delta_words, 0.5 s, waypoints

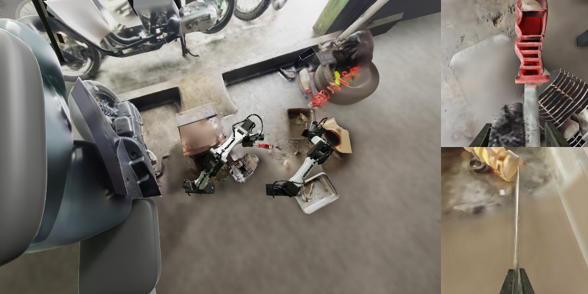R 790 1197 420, 21 79 57, 95 -3 -30, 4. L 215 933 243, 55 83 -12, -5 -11 -99, 50. Camera 1244, 0 98 22, 100 1 0

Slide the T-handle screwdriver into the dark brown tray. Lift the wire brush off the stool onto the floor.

R right 18 down 9 away 19 tipaway 5 tipright 4 close 4 L right 31 up 10 near 2 tipaway 2 cw 7 tipright 5 close 42
